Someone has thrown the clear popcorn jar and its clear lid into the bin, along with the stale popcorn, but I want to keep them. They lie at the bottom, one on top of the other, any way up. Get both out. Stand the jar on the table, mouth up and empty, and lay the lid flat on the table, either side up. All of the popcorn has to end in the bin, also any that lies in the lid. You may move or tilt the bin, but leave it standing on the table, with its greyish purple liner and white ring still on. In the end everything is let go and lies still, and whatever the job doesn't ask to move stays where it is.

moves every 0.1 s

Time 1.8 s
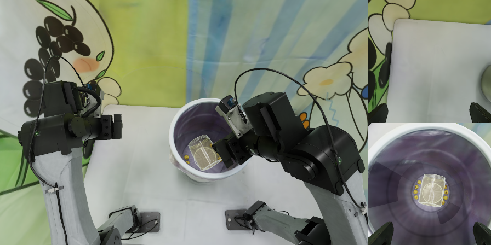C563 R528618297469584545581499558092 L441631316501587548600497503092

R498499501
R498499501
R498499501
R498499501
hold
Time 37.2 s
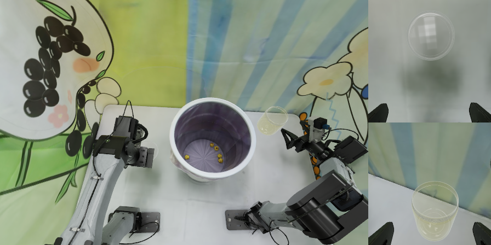C563 R607667330466528590593501536092 L458676301503599515600498493091

L501497502
hold
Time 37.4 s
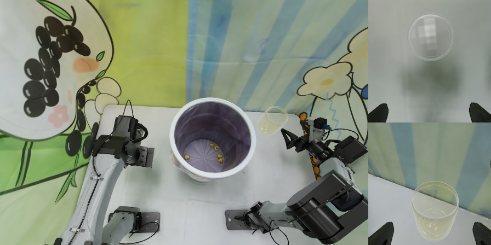C563 R607667330466528590593501536092 L458675301503599515600498493091

hold
hold
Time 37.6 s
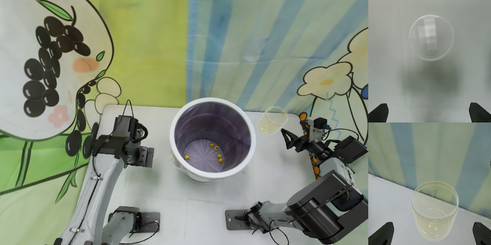C563 R607667330466528590593501536092 L458675302503599515600498493091

hold
hold
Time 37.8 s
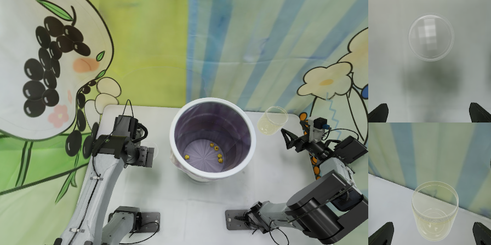C563 R607667330466528590593501536092 L458675302503599516600498493091

done
